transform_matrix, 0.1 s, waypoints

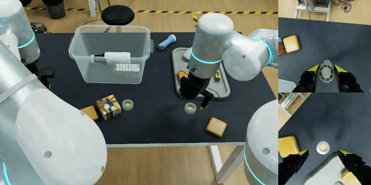R 631 -195 51, 0 0 -100, 71 70 0, 81. L 659 408 96, 0 1 -100, -11 99 1, 38. Camera 53 44 795, 65 -2 -76, -2 -100 1
right matrix: -0.702 0.712 0.003 0.631 0.712 0.702 0.003 -0.195 0.000 0.004 -1.000 0.051; gripper: 0.081
left matrix: -0.994 -0.109 -0.002 0.659 -0.109 0.994 0.007 0.408 0.001 0.007 -1.000 0.096; gripper: 0.038

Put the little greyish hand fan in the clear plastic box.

right matrix: -0.700 0.714 0.003 0.630 0.714 0.700 -0.003 -0.195 -0.004 0.000 -1.000 0.050; gripper: 0.082
left matrix: -0.994 -0.107 0.004 0.670 -0.107 0.994 0.000 0.390 -0.004 -0.001 -1.000 0.107; gripper: 0.000
